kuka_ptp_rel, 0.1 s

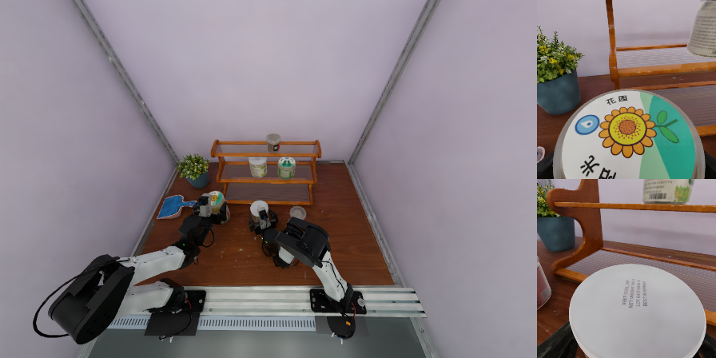R joints 55 125 35 87 31 1, 342 0 58, 93 37 -5, 37 -93 2, 90. L joints -24 75 16 50 -15 -2, 350 195 139, 98 -14 -16, -14 -99 -1, 89. Camera -51 -62 780, 64 2 -77, 0 -100 -2

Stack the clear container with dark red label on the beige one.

R: PTP_REL {A1 0.97, A2 -1.55, A3 -1.18, A4 0.64, A5 1.43, A6 0.43}
R: GRIP(90.6)
L: PTP_REL {A1 -0.68, A2 -2.82, A3 -1.18, A4 -2.81, A5 -0.84, A6 -0.11}
L: GRIP(90.6)
